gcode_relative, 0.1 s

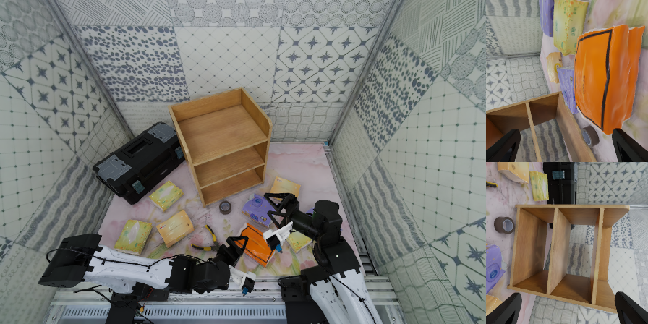R 200 -152 275, 59 77 -23, 15 17 97, 90. L 107 -56 142, 64 -62 -45, -31 32 -89, 90. Camera -107 -65 881, 63 0 -78, 0 -100 0

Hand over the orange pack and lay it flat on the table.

T1 G91 G1 X0.0 Y-0.2 Z-0.3 A0.0 B0.0 C0.0 S90.8
T2 G91 G1 X0.0 Y0.0 Z0.0 A0.0 B0.0 C0.0 S90.8
